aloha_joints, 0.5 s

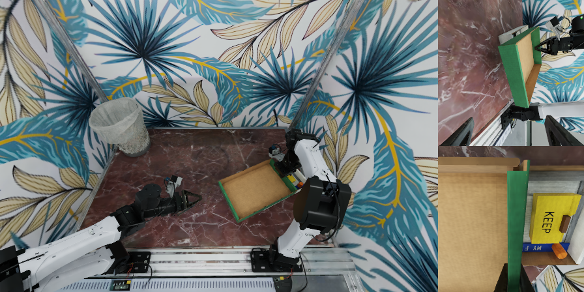R joints -11 103 90 -77 2 -36, 326 -374 127, -2 -3 -100, 41 -91 2, 9. L joints -45 60 26 9 24 -69, 190 22 158, 30 -87 -39, -4 -42 91, 78. Camera -38 -64 798, 62 -1 -78, -1 -100 1
[-0.778, 1.047, 0.459, 0.162, 0.415, -1.209, 0.83, -0.198, 1.803, 1.577, -1.337, 0.032, -0.625, 0.09]

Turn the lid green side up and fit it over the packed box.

[-1.070, 1.731, 0.299, 1.442, 0.059, -1.575, 0.83, -0.188, 1.805, 1.605, -1.354, 0.004, -0.623, 0.00]
